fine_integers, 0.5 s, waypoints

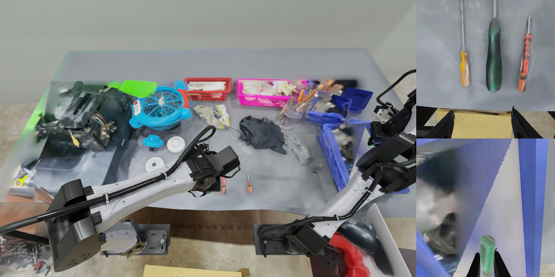R 323 -605 114, -2 -7 -100, -20 -98 8, 13. L 177 33 108, 19 2 -98, 0 -100 -2, 60. Camera -7 10 747, 49 1 -87, 0 -100 -1
32328,-60465,11373,30506,-3096,-192,1322,17661,3254,10808,-31097,17,-3011,6010

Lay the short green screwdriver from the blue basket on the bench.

29368,-49326,13192,31086,6265,-754,8,19817,15731,14633,-31123,-1453,-3480,6038
